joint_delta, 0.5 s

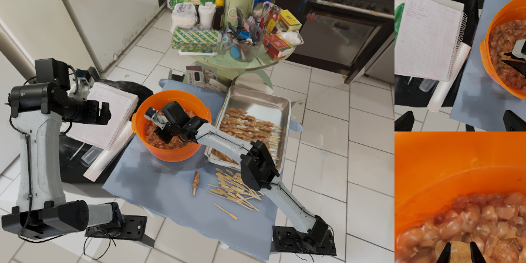R joints 55 152 138 -28 -9 -9, 373 238 81, 29 69 -66, 92 -39 0, 20. L joints 14 76 97 -83 5 12, 276 390 307, 48 3 -88, 1 -100 -3, 95. Camera -105 41 853, 53 3 -85, 7 -100 1

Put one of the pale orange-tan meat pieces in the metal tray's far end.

R489417442474518514495
